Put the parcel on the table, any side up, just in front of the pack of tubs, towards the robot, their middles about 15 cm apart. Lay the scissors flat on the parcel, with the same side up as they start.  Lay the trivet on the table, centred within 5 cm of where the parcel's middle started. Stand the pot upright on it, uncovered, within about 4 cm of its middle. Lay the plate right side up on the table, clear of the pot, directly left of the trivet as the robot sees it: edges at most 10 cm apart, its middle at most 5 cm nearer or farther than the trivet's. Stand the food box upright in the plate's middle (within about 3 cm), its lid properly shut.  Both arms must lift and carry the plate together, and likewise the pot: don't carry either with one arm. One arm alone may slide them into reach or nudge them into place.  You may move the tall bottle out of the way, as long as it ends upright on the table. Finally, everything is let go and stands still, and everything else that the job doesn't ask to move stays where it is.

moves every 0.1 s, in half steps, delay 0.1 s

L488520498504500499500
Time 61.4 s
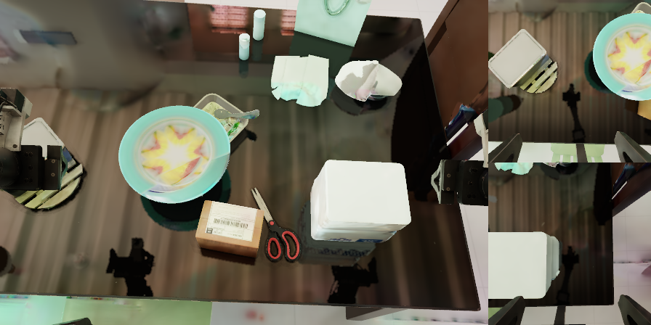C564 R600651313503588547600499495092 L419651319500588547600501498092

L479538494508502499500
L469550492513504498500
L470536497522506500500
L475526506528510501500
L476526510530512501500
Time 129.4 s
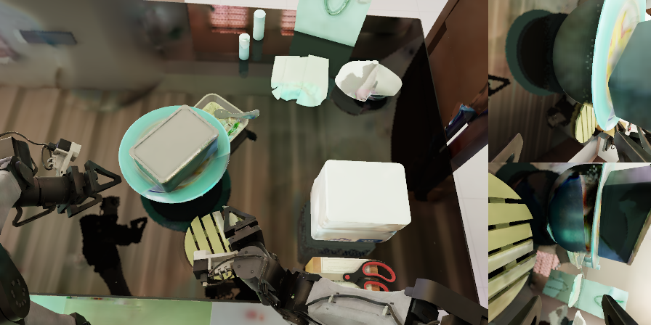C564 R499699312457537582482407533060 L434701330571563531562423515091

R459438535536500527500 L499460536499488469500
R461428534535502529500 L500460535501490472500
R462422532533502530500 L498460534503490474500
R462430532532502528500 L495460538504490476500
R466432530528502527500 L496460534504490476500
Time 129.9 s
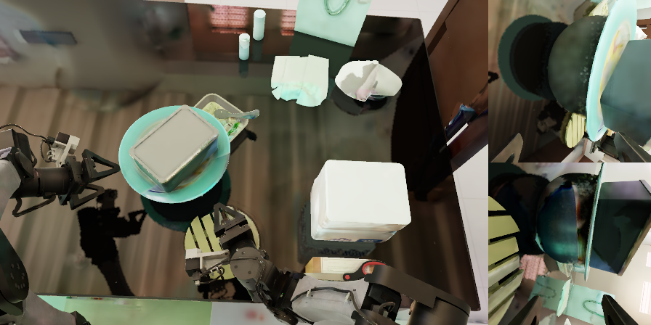C564 R494701315454528584482404521060 L434700335574559532554419522091

R468432529528502527500 L496462534504492476500
R468432529528502527500 L495462538506492477500
R470436529526502527500 L493462537506492479500
R475438526524502525500 L495462530507492481500
R482436523520502526500 L495462526509494481500
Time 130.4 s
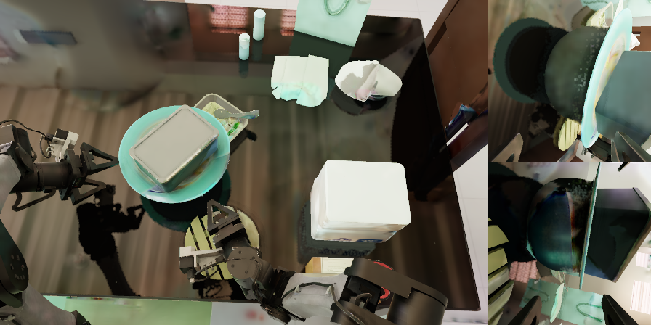C564 R491700317452522585483403516060 L433700338576556533550418526091

R484436520518502526500 L496464522509496483500
R485440518516502525500 L496466520511496484500
R485442516516502523500 L496466520511496486500
R485442516516502523500 L497466518509496485500
R487446514515502521500 L497470516508498487500
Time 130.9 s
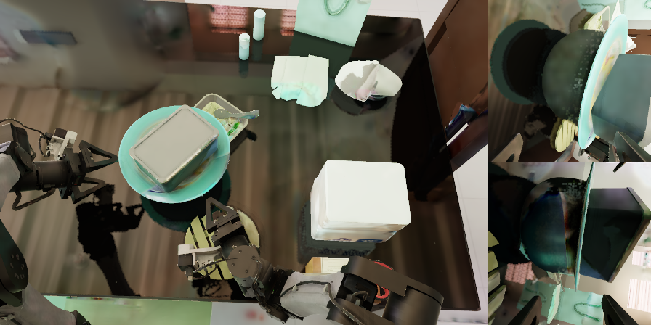C564 R490698318452519586485402513060 L433698339577554535548416526091

R492456511511502518500 L500476510508500489500
R495466505509502516500 L503488505503500492500
R497476504506500511500 L504496501
R500484502505500507500
R500490500
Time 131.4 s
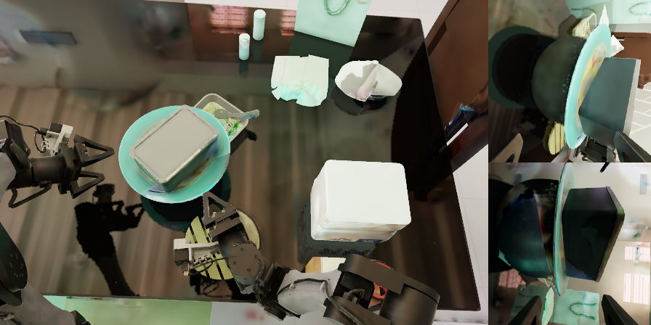C564 R489693320451511587493401508060 L433695341579549537543413523091

R500496500
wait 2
R500504498
R500504498
R500504500
R500504500
R500504498
R500504498
R500504500
R497512508 L510508502500500500460
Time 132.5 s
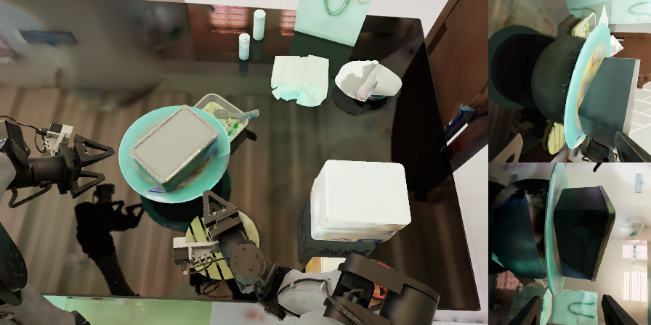C564 R489692320451509587494400507060 L433695341579549537543413523091

R495520517 L521516506500500500460
R491526525 L529522509500500500477
R489520528 L535526506
R483508525 L533522508
R480500521503496507500 L527518509
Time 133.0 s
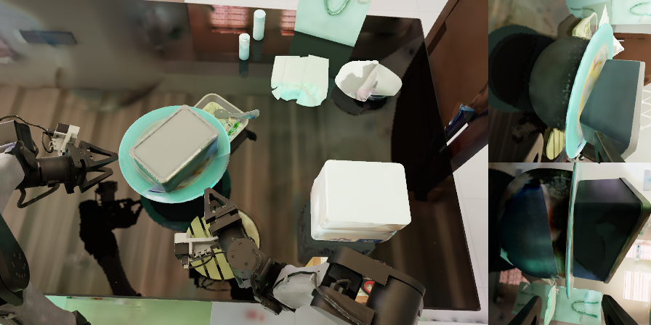C564 R489699325454513588491401509060 L437698343579548537542413524051

R481494513503496507500 L517512507
R484494511503496507500 L517514505
R484494511503494507500 L518516503
R485494514503496507500 L520518502
R485494514501496504500 L514514501
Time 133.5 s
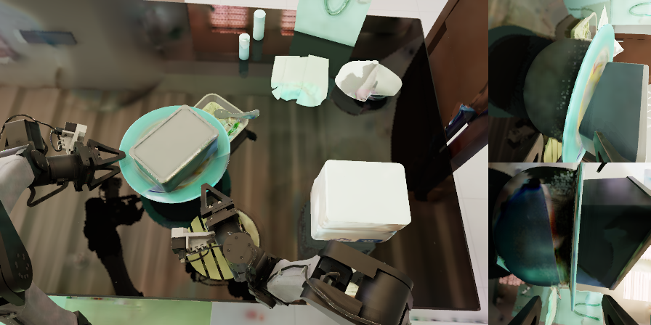C564 R487700327454512588492401509060 L440699344579548538542412523051

R483494513501496504500 L508512499
R483496513501494504500 L505512497
R486500510 L505512495
R491502504 L505512493
R490498500 L505514493
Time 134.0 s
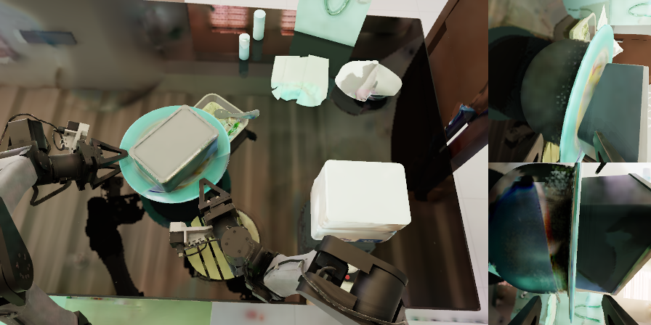C564 R486700330454511588493401509060 L440700345579548538542412524051

R490498498 L505510495
R490498498 L502504498
R492498499
R492496499
R496496499
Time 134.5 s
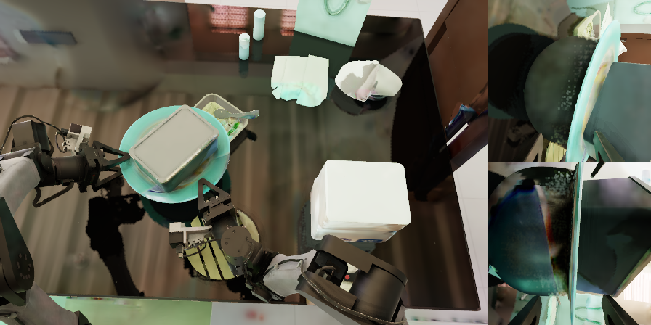C564 R485700329452511587493401509060 L441701344579549537543413524051

R498496502
R500498500
hold
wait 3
R500500500500502500491 L500496500500500500491
R500500500500502500491 L500496500500500500491
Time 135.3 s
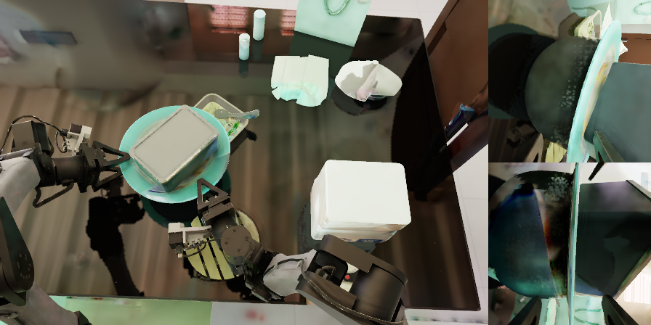C564 R485699329451511587493401508056 L441701344578549537543413524047

R500500500500502500482 L500496498500500500482
R500500500500502500482 L500498500500500500482
R500500500500502500482 L500498500500500500482
R500500500500500500482 L500498500500500500482
R500500500500500500482 L500498500500500500485
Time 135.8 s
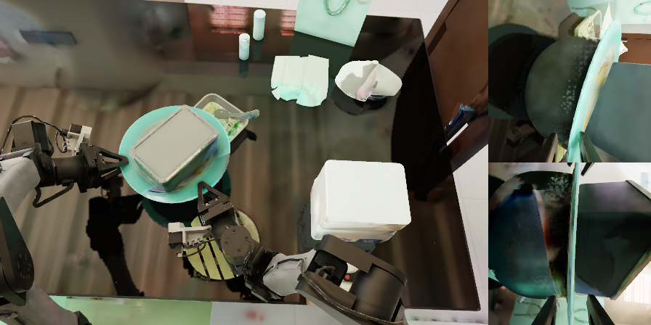C564 R485699329451511587493401508024 L441701344579549538543413523015

R500500500500500500484 L498500498500500502492
R500500500500500500488 L498502498498500502493
R500498500500500502491 L498502498498500502493
R500496500500500502493 L498502500498500502494
R500498498500500500495
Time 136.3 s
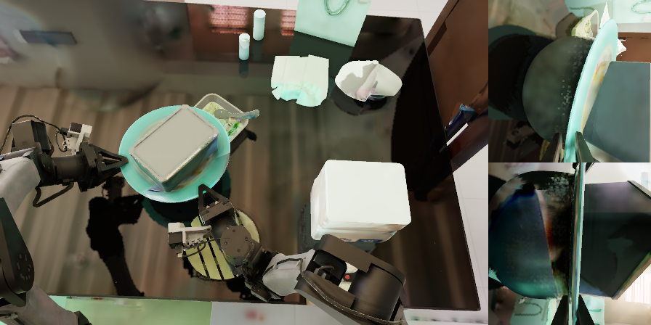C564 R485700329451511587493401509007 L441700344579549538543413522014

R500498500500500500495
R500486500502500500494 L498488500
R500474500 L498474500500500502490
R500462498504500503494 L498462498502500502490
R502452498506500501494 L498450498504500503490
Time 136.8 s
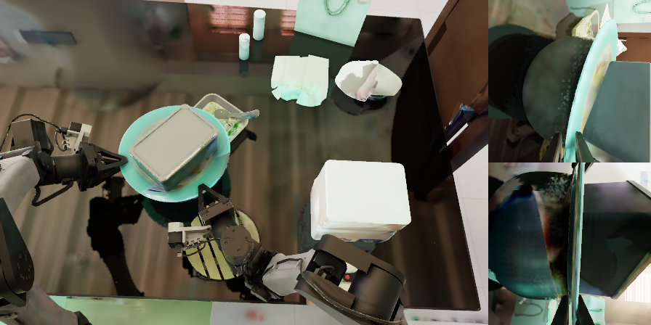C564 R484699329451510587495401509007 L441699344578550537544414524014

R502442498508500501494 L500440498506500503490
R504434499508500499494 L500432500510500502490
R499430494510500500494 L497428495512500500490
R496430491511498498494 L492430490512498500490
R483438483511492498494 L477440469511490498490
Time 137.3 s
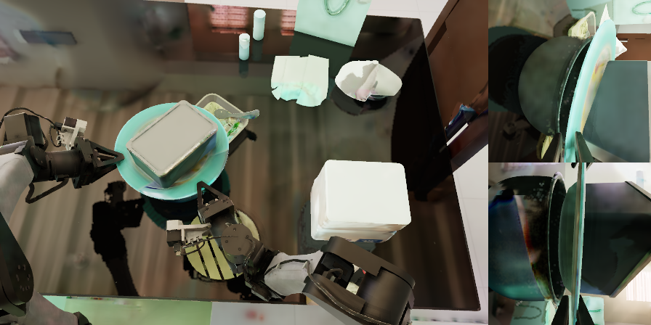C564 R484693329450508586499400508007 L440692343576552539547415523013

R474446477511484496494 L465452449509484497490
R465454471509480496494 L455464435507480495490
R461462469507478493494 L452476430505478495490
R461466469508478491494 L453482433503480492490
R461468471508478491494 L455482433505480493490
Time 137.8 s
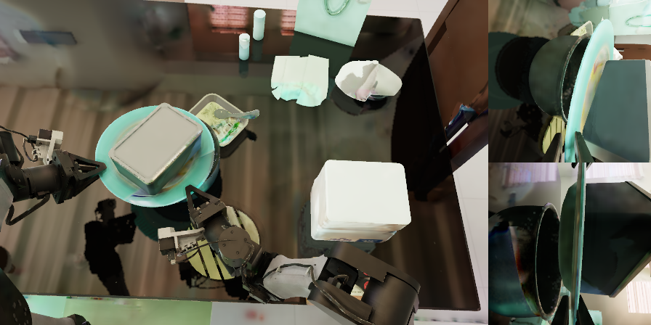C564 R476690323438507578500400508007 L431688331569553550545415528013

R461468471510480492494 L455482435505480493490
R458470472511478494494 L457484435507480493490
R458472474511478494494 L456486439507480493490
R456476476511478494494 L456490441509480496490
R451480477513478494494 L453492445509480496490
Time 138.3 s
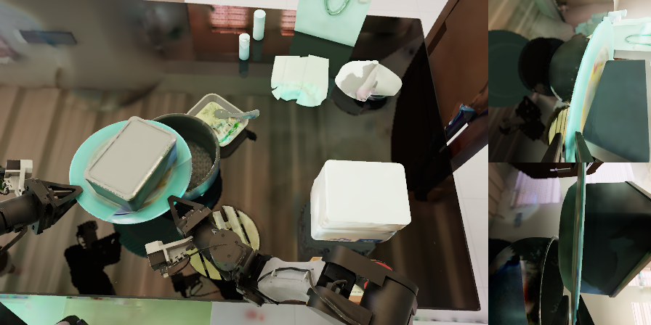C564 R468690318428508569498400509007 L422688319562553558540415535013

R447486476513480496494 L453496447511480496490
R447492478513480498494 L450500450511482498490
R447494480513482498494 L450504450511484498490
R448494484514484499494 L451504455511484498490
R446498484513482498494 L451508457511484498490
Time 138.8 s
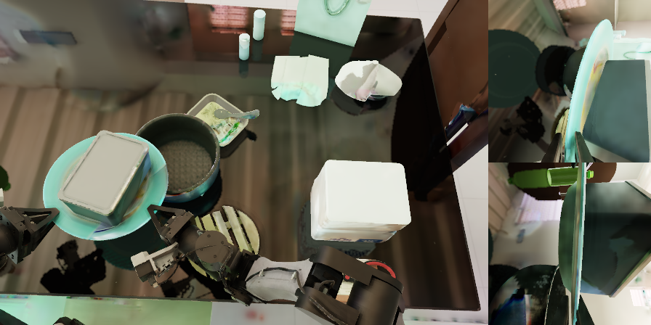C564 R457691313419508558497400509007 L412689308552553566535415540013

R448504484513482496494 L453518459509484496490
R448510484513482496494 L453524459509484496490
R450516485513480496494 L459528456509482496490
R454518486514478499494 L464530453509478496490
R463520477513482494494 L472538452505484493490
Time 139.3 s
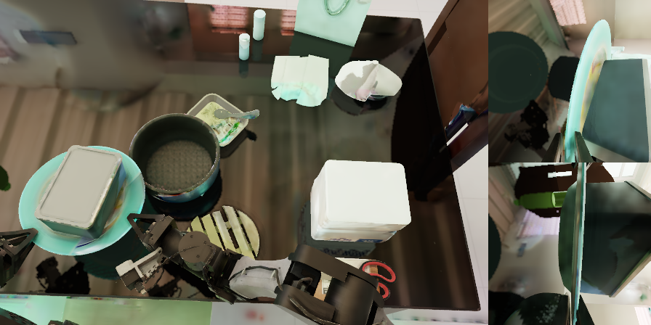C564 R446697309412508546496401509007 L402695298542552574530415543012

R471522470512488492494 L477544457504490489490
R490522466510496488494 L492548466501498484490
R502522464509502483494 L501552470499502482490
R520520467509508483494 L515552474499506484504
R533522465507508483494 L529552475499508484500
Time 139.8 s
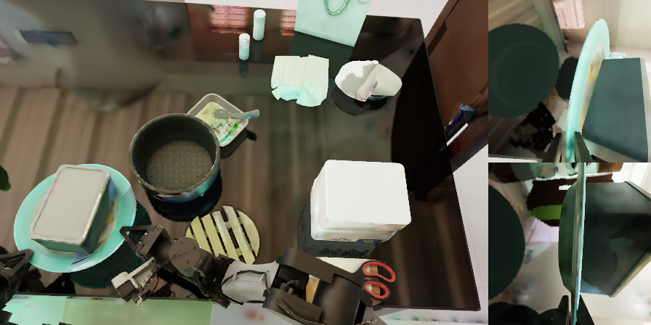C564 R445704303412515544489401512007 L400705291546550573523414545012

R541520467507508481494 L537552476497508481500
R541514473510508479494 L538546480499506482490
R532502479511506482494 L529532487501504484490
R524506488511504486494 L524530492500502488504
R521506494512504488494 L519528495502500490500
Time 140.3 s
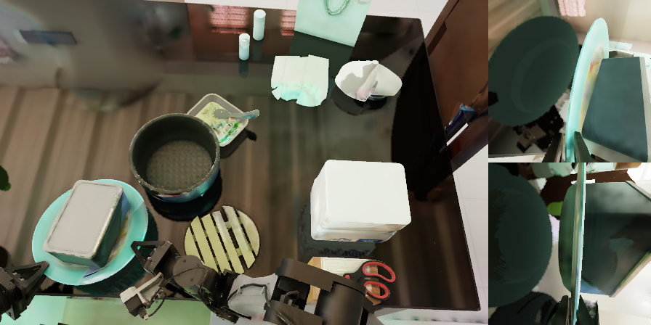C564 R449710299414522547484403515007 L405713288552549570519413546012

R519506493512502490494 L519526495501500492500
R517508497514502490494 L517524497501500492500
R514508499514502492494 L512522500503500494500
R512510500513502494494 L512522500503498494500
R510510502515502495494 L510522502
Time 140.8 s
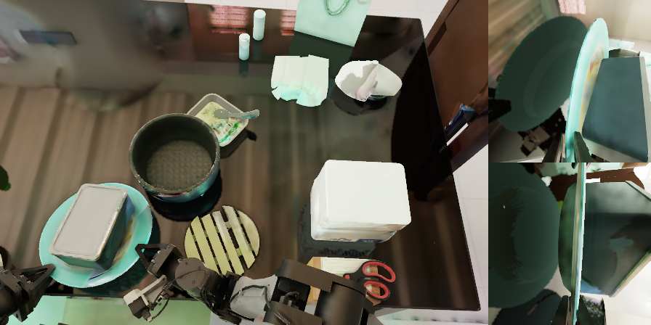C564 R451712298415524547481403516007 L406716288553548570518413546012

R510512502515502497494 L508522501
R510512502515502497494 L508522501
R508510501515502497494 L506518501503498494500
R508508501513502496494 L508516501501498494500
R508506499511502496494 L508516499499498494500
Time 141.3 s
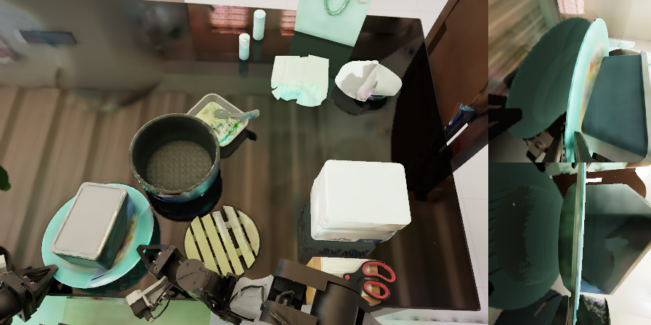C564 R451714298415523548481403514007 L406718288553547570518412545012

R508506499511502496494 L506514499499498494500
R508506499511502496494 L506514499499498494500
R508506499511502496494 L506514499499498494500
R508504499509500496494 L506512499
R508504499507500497494 L505508497
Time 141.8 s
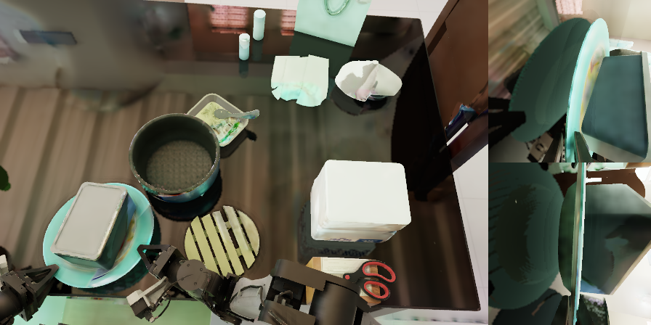C564 R451714299415523548481403512007 L407719288553546571518412543012

R506502499 L503506496496498497490
R504502499 L501504496
L500504498496500497504
hold
L498502500496498497490
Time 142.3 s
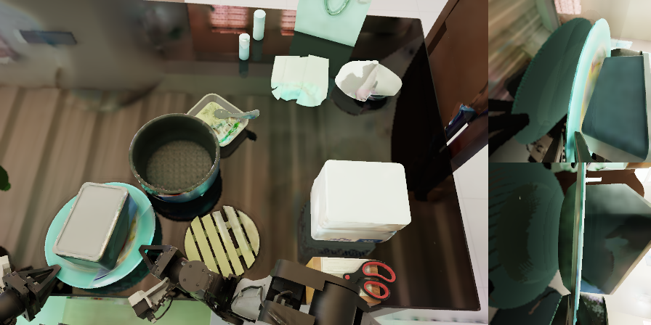C564 R452714298416522549480403510007 L408720288554545571516411543012

hold
hold
hold
R500502500500500500540 L498500500498500500515
R500502500500500500540 L498500500498500500515
R500504500496500501527 L498498502500500502513
